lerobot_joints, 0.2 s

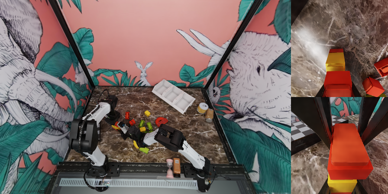R joints 65 141 76 49 5 0, 272 248 34, 49 83 -28, 86 -50 1, 31. L joints -6 95 67 -60 -1 -66, 293 276 87, 2 1 -100, 87 -50 1, 31. Camera -113 53 894, 63 0 -77, 1 -100 1
{"right_j1.pos": 65.0, "right_j2.pos": 140.7, "right_j3.pos": 75.9, "right_j4.pos": 49.0, "right_j5.pos": 5.2, "right_j6.pos": 0.3, "right_grip.pos": 33, "left_j1.pos": -5.9, "left_j2.pos": 95.2, "left_j3.pos": 66.6, "left_j4.pos": -59.8, "left_j5.pos": -0.8, "left_j6.pos": -65.9, "left_grip.pos": 34}

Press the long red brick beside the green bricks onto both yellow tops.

{"right_j1.pos": 65.0, "right_j2.pos": 140.7, "right_j3.pos": 75.9, "right_j4.pos": 49.0, "right_j5.pos": 5.2, "right_j6.pos": 0.3, "right_grip.pos": 0, "left_j1.pos": -5.9, "left_j2.pos": 96.7, "left_j3.pos": 66.5, "left_j4.pos": -59.7, "left_j5.pos": -1.7, "left_j6.pos": -66.3, "left_grip.pos": 0}
